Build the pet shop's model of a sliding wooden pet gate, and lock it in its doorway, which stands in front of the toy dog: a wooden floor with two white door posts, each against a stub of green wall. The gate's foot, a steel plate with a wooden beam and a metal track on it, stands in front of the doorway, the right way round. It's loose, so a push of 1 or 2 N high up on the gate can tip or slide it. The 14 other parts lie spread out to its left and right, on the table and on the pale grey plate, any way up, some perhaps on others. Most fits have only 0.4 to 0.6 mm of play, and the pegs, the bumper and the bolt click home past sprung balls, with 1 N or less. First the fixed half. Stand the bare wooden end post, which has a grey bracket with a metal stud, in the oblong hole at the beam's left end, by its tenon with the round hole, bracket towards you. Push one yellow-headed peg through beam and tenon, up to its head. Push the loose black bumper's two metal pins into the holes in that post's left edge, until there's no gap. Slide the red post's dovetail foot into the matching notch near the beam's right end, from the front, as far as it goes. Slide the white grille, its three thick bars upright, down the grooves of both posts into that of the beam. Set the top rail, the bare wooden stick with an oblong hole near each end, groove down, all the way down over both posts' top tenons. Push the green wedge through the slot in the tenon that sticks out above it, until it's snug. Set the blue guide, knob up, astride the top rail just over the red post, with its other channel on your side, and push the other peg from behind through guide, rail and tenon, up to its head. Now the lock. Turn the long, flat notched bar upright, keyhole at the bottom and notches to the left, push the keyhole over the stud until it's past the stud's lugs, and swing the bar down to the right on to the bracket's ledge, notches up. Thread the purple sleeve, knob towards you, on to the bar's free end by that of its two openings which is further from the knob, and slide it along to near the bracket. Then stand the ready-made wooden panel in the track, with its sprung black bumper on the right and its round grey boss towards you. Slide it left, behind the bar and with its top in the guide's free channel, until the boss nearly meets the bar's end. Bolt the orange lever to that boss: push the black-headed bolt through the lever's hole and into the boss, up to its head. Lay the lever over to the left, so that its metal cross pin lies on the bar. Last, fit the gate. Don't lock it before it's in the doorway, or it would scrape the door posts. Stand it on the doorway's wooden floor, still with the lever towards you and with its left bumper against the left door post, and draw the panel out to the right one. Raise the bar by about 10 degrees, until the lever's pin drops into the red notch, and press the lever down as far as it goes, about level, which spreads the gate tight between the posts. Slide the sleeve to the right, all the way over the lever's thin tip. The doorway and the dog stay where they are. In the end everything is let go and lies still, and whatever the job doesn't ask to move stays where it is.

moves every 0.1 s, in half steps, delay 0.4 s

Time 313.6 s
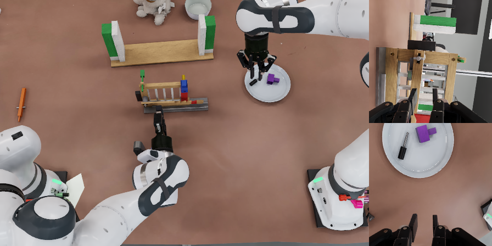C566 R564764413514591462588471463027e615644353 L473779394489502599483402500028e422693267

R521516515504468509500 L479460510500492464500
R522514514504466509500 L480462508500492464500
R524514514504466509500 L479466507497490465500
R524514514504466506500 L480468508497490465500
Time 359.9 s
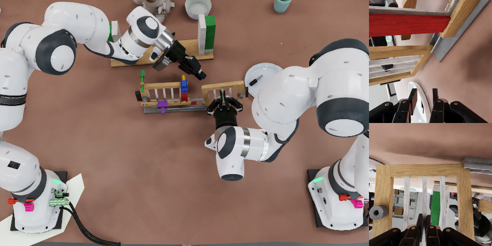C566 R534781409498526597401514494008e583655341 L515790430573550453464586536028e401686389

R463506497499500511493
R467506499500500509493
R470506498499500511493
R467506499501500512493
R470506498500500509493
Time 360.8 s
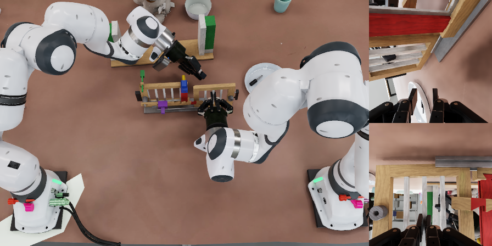C566 R523782408496526597400502496008e579659341 L515790430573550453464586536028e401686389

R462500499
R461500498
R461502498
R476500499
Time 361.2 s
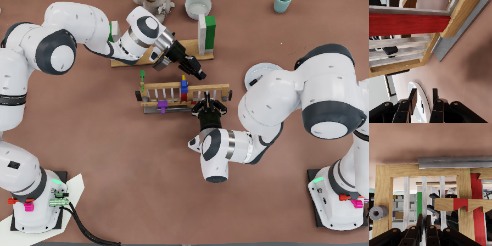C566 R517782408495526597400501495008e576661342 L515790430573550453464586536028e401686389

R480500499
R479500498
R474500498
R485502499
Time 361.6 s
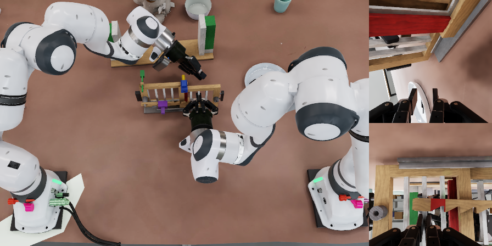C566 R510783408495526597400501495008e574664342 L515790430573550453464586536028e401686389

R489500499
R487500500
R482500500
R485500499
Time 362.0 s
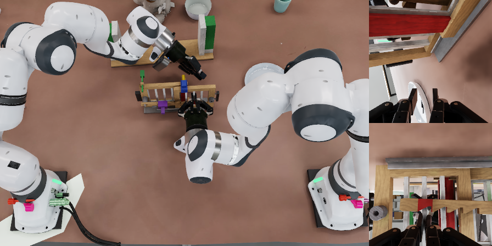C566 R507783407495525597400501495008e572665342 L515790430573550453464586536028e401686389

R489500499
R491500500
R491500500
R494500499
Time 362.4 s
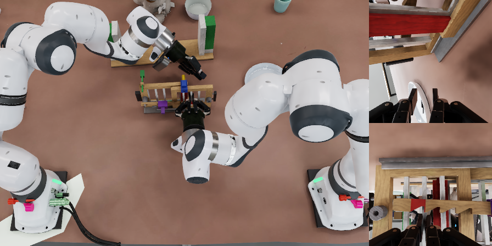C566 R504783407495526597400501495008e571666342 L515790430573550453464586536028e401686389

hold
hold
hold
R500500500500500500514
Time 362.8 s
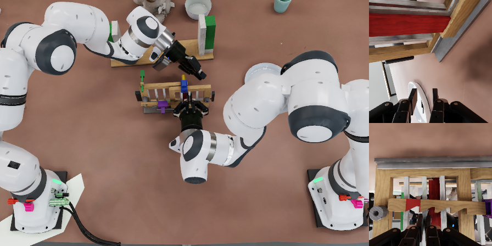C566 R502783407495526597400501495008e571667342 L515790430573550453464586536028e401686389

R500500500500500500510
R500500500500500500510
hold
hold
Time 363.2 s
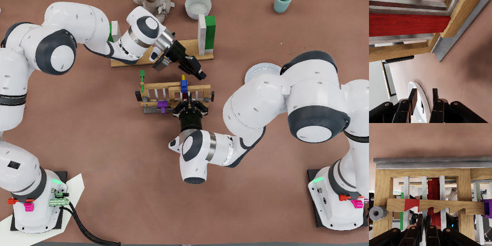C566 R502783407495526597400501495008e571667342 L515790430573550453464586536028e401686389

hold
hold
hold
hold
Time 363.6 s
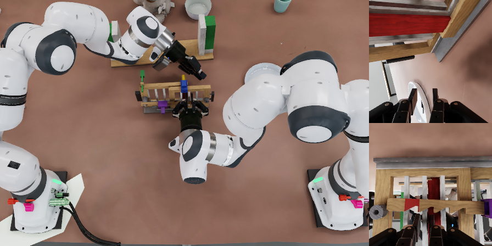C566 R502783407495526597400501495017e571667341 L515790430573550453464586536028e400684388

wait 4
R500496482 L486478506513506500500
R501490462 L470456514525512499500
R510480445499504502500 L460438518528512503500
R521474441498508504500 L459442515526512502500
R543474464494518508500 L457454514529514501500
R562476484491526513500 L456454516529514501500
R572476496490528515500 L449456512528514503500
R569478492490528515500 L445462511528516503500
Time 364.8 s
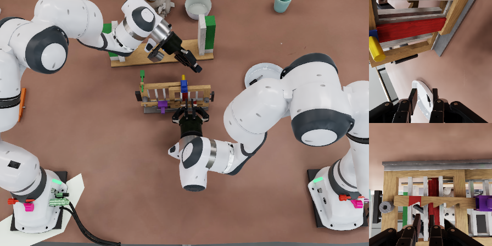C566 R504780398497527596400499497017e572664339 L509779433569559458468577554028e398676384

R565480490490530515500 L438472507530516504500
R559480494491530518500 L434476507529518505500
R552482499491530518500 L431480503527518505500
R550486498491530518500 L433480504525518504500
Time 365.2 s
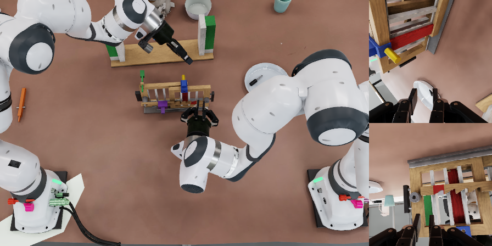C566 R517776395513534593402490518017e578658338 L499769436564567464474564573028e393665377

R543488499493530519500 L433486504524518505500
R540488500493530519500 L432486502524518505500
R541488503494530517500 L434488502522520505500
R538488504493530519500 L429490502521520506500
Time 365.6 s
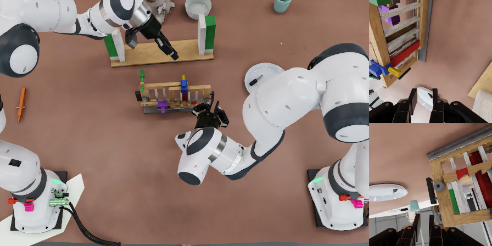C566 R528772395529542586411479540017e585653337 L486765438558576470484547587028e389657370

R537490503495530520500 L429492502521520506500
R535490502495530520500 L431490499520520505500
R534490504495532518500 L429494498520520505500
R531490505495532518500 L428496501519520507500
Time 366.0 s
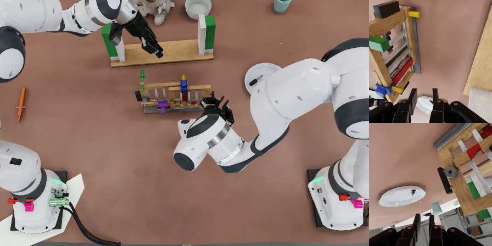C566 R536770395541551576426470560017e590650338 L471762439551582476496530595028e384651363

R530492506497530519500 L430496501517520506500
R529492505497530519500 L431496499515520505500
R529492505497530519500 L431498499514520507500
R528492507497530519500 L429498498514520507500
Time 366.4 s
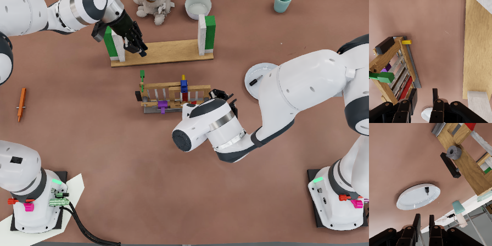C566 R543768396549560563446464576017e595647338 L457760439545587481509516598028e381646356

R525494508499530520500 L429498498514520507500
R526494506500532518500 L429502498512520506500
R525494508500532518500 L429502498512520506500
R523494507499530520500 L432502497512520506500
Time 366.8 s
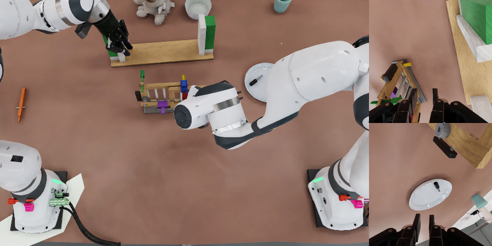C566 R549766398553568550470459586017e600645339 L443760439538591485523506597028e378644350

R522494509499530520500 L428502495512520506500
R524494510500532518500 L429504493510520507500
R521496511500532518500 L431506494510520507500
R519496512500530518500 L430506496510520507500
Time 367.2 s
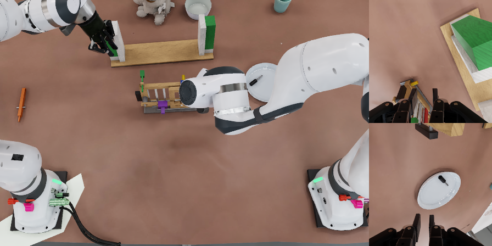C566 R553765400554575538497457590017e604643339 L428760439533594489538498593028e375642345

R520494510502530519500 L431506494511520505500
R520496510503532517500 L429506493508520506500
R519498512503532517500 L430508492508520506500
R517498515500532518500 L432508493508520506500
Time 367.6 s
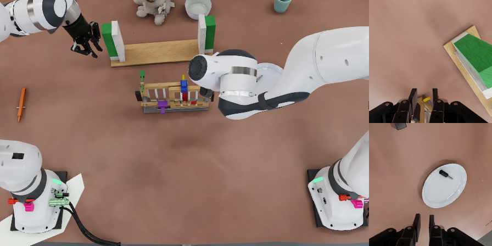C566 R558764402550583525524458588017e609642338 L413761438527596492551493586028e373640340

R515496514502530519500 L431510490508520506500
R515496514503530517500 L431510490508520506500
R513498513503532517500 L431510490506520505500
R514500516503532517500 L432510488506520505500
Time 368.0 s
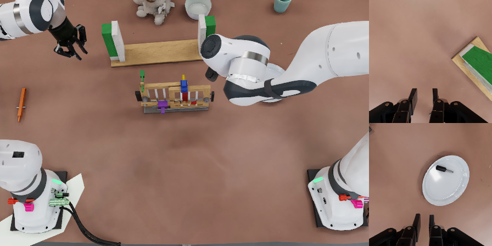C566 R561764405544588515549462578017e613641338 L399762436522597494564490576028e371639336

R514498521503532517500 L433512486505520507500
R513500518503532517500 L435514487505520507500
R510500521503532517500 L434516485505520507500
R511500523503532517500 L432518484504520504500
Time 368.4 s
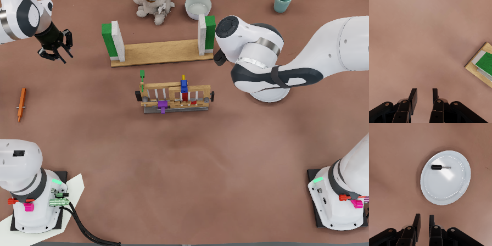C566 R564763409535593508570468563017e617640337 L385765434518598496575490566028e369639333

R510502525503530517500 L433518482504520504500
R508502529503530517500 L435518483504520504500
R505506534504532515500 L437520482504520506500
R502506537504532515500 L439522478504520506500
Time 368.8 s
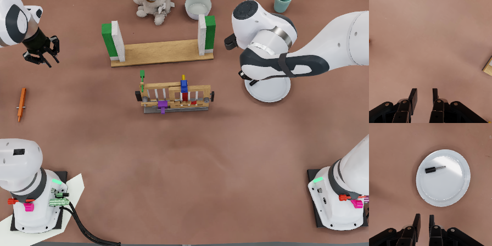C566 R566763413526596503585475546017e620639337 L373768431513599497583491555028e368639331

R499508542503532517500 L440526476504520506500
R498510544503532517500 L441530475504520504500
R499510547503532517500 L447534471503520504500
R497510546502532514500 L450538470503518504500
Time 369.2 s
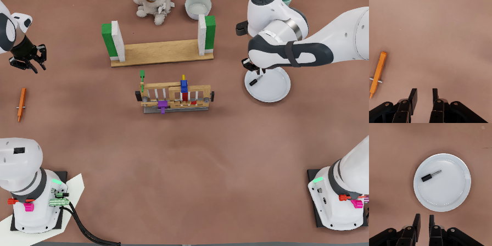C566 R567763421513599500597487521017e621639339 L358772426509600498591493540028e366638330

R498506526500518509500 L452542471502518505500
R499502506 L453544469502518505500
R496498496 L472526484501510503500
R499498497 L476520486502508501500
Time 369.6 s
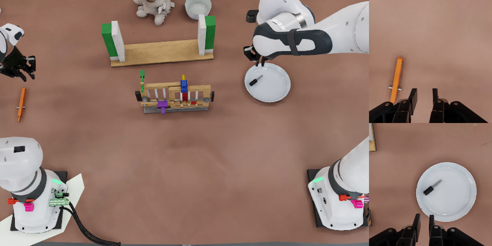C566 R567765431501600501600499497017e620640342 L348779420506600499596494526028e365639330

L475520487501512503500
L470528480501512503500
L480518490501506503500
L488512494502504501500
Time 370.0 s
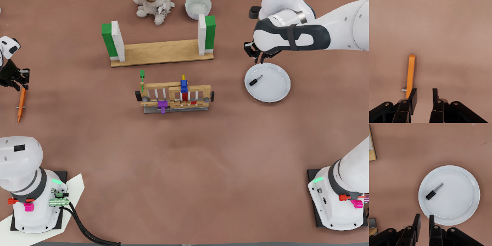C566 R567765432500600501600500495017e620640343 L341785415504600500598496517028e363639333

L486512493501506503500
L483516489501506503500
L487512495
L488510496500504500500
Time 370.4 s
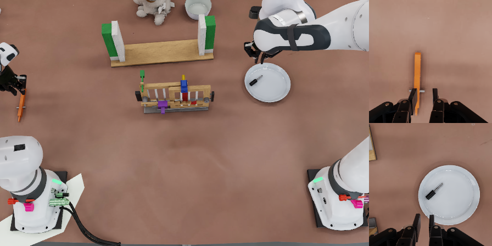C566 R567765432500600500600500495017e620640343 L337789412503600500599497511028e362639335

L487510495
L488510494500504500500
L489510495501506503500
L494506499
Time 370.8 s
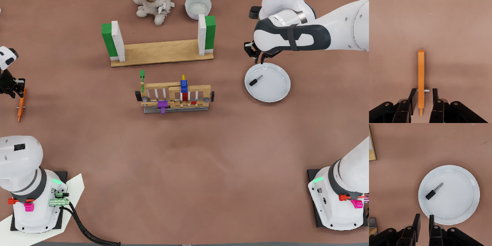C566 R567765432500600500600500495017e620640343 L335791410502600500600498508028e361639336

L496504500
L496500503
L496500503
L498500504
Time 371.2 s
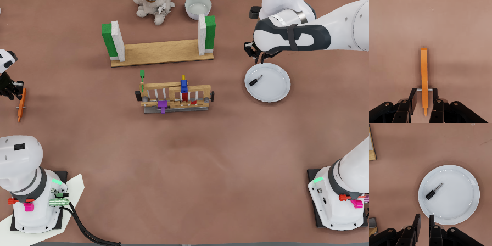C566 R567765432500600500600500495017e620640343 L333793409502600501600498504028e361640337

hold
hold
hold
hold
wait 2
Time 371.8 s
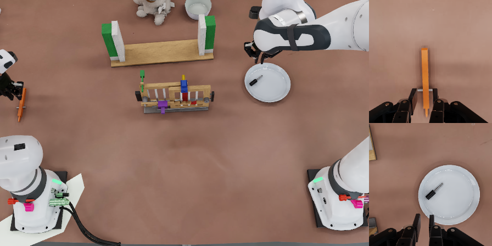C566 R567765432500600500600500495017e620640343 L333793409501600501600499505028e361640337

L497520501498498499500
L497536501
L496540503499498502500
L500528504
L501518503
L499518502
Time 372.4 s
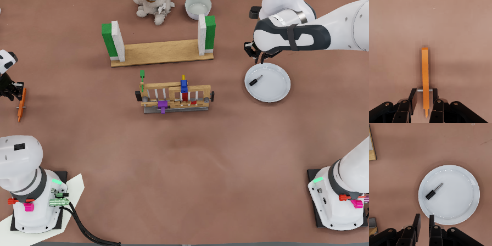C566 R567765432500600500600500495017e620640343 L332797409502600499600498506028e360640340

L499518502
L499510502
L500508500
L500510500
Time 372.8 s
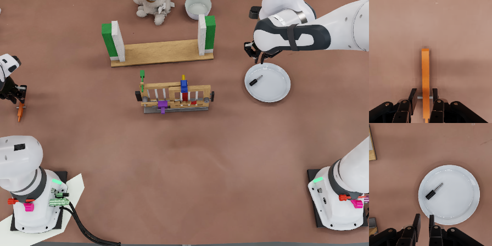C566 R567765432500600500600500495017e620640343 L332802409501600499600499506028e359642347

L500516500
L499514502
L499506502
hold
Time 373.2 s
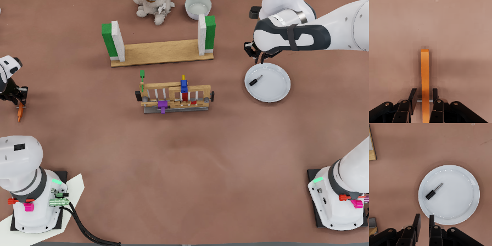C566 R567765432500600500600500495017e620640343 L332804409501600499600499506028e359644350

hold
hold
L498498499500500500472
L500498500500500500472
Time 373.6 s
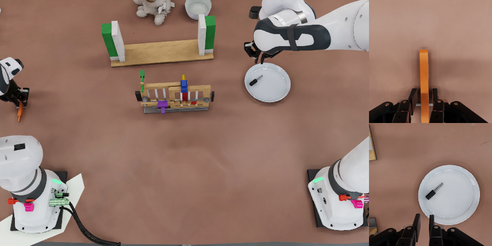C566 R567765432500600500600500495017e620640343 L332806409501600499600499506028e359644352

L500498500500500500474
L500500500500500500485
L501500498500500500488
L501500498500500500488
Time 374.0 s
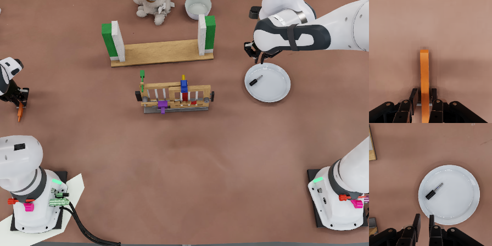C566 R567765432500600500600500495017e620640343 L332806409501600500600499506015e358644352

L500500500500500500488
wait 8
R499518497509514496507 L500486500
R497534496517526493507 L499472502
R494546495522530488505 L502448501
R495542497519530489500 L505436498
R498540504519530489500 L528442498500504500490
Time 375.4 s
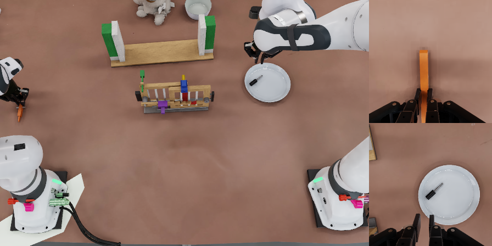C566 R567766432501600502600499491019e620640343 L332805409501600500600499506012e359643349

R497542501521530490500 L547456504500508500490
R496542498521530490500 L563474507500510500490
R494540499521532490500 L563478512500510500490
R493542501521532490500 L561476508500508500490
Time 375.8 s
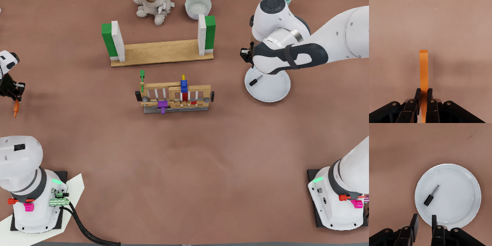C566 R566774431510598514595495468024e617641344 L333793410501600500600499505012e361640340

R495542502521530490500 L563476509500508500490
R495540502519530489500 L563476509500510500490
R496540503519530489500 L563478509500510500490
R493540501519530489500 L563476509500508500490
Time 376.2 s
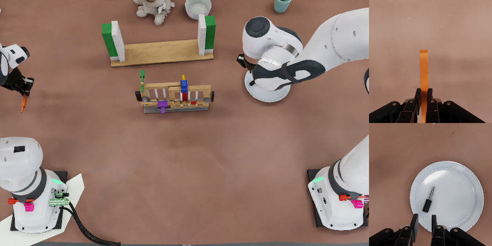C566 R565783430521595524584495446024e612643348 L346788412501600500600499497012e364639332

R495542502521530490500 L562476511500508500490
R496524503512516495500 L562476511498508499490
R497506505 L562476511498508499490
R502496505 L563476512500510500490
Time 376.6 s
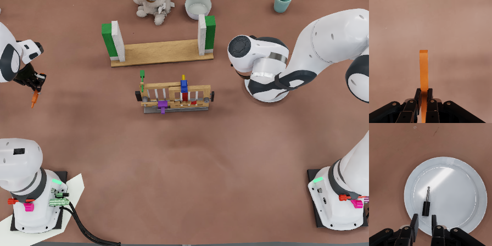C566 R565791429534589530569498428024e605647352 L359784415500600500599500489012e366638328

L563476509500510500490
R497504496 L561476508500508500490
L562474511500508500490
L563474512500510500490
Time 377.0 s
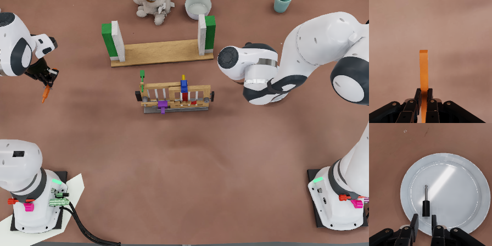C566 R565794430538587532564500423024e600649354 L372779417500600500598500482012e368638325

L563478509498510499490
L560478510498508499490
L562478511500508500490
L557480511500508500490
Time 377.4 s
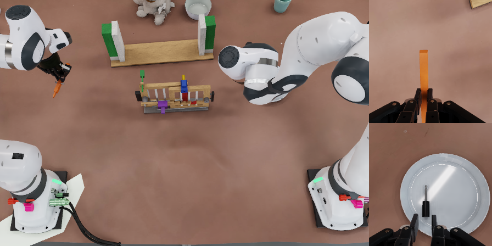C566 R564794429538587532564500423024e601649354 L383774419500600500597500476012e369638324

L547484508500506500490
L537488507498504499490
L521494504
L519494503500502500490
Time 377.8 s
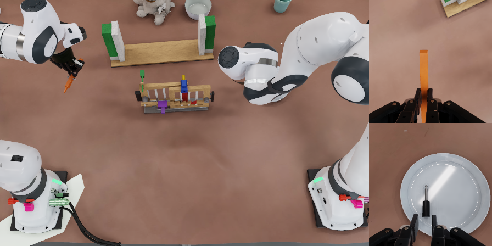C566 R564794429538587532564500423024e600649354 L397769422500600500595500468012e371638325

L516494504500504500490
L522494505
L517496502
L514498503500502500490
